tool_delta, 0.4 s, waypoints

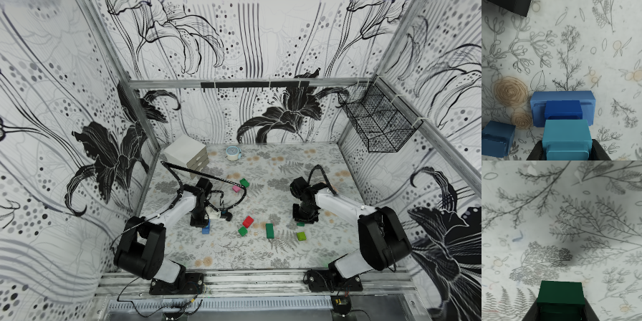R 264 850 347, 2 100 -3, 98 -2 -18, 31. L -173 841 339, 2 100 -2, 3 -2 -100, 31. Camera 906, -1 77 64, 100 1 0

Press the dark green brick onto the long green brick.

R458391480502504482469 L498503510498499500469
